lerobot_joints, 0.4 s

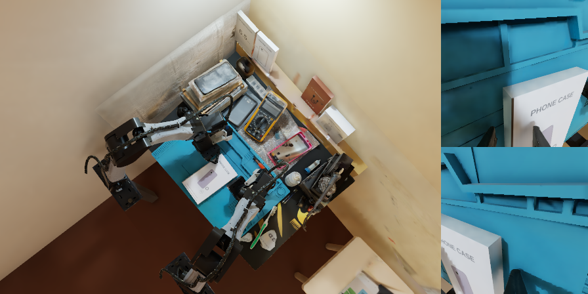R joints 16 114 68 -36 -29 18, 336 -51 16, -1 50 -87, -1 -87 -50, 0. L joints -12 112 69 -41 29 -13, 335 76 27, -2 -50 -87, 1 -87 50, 35. Camera 205 -138 1392, 13 16 -98, 78 -62 0
{"right_j1.pos": 15.7, "right_j2.pos": 113.8, "right_j3.pos": 68.0, "right_j4.pos": -36.0, "right_j5.pos": -29.0, "right_j6.pos": 18.2, "right_grip.pos": 0, "left_j1.pos": -11.8, "left_j2.pos": 112.2, "left_j3.pos": 68.8, "left_j4.pos": -41.3, "left_j5.pos": 29.4, "left_j6.pos": -13.4, "left_grip.pos": 38}

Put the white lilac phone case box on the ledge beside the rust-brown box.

{"right_j1.pos": 19.1, "right_j2.pos": 113.5, "right_j3.pos": 67.5, "right_j4.pos": -32.5, "right_j5.pos": -27.7, "right_j6.pos": 23.7, "right_grip.pos": 0, "left_j1.pos": -14.9, "left_j2.pos": 112.8, "left_j3.pos": 69.5, "left_j4.pos": -40.3, "left_j5.pos": 28.8, "left_j6.pos": -15.6, "left_grip.pos": 38}
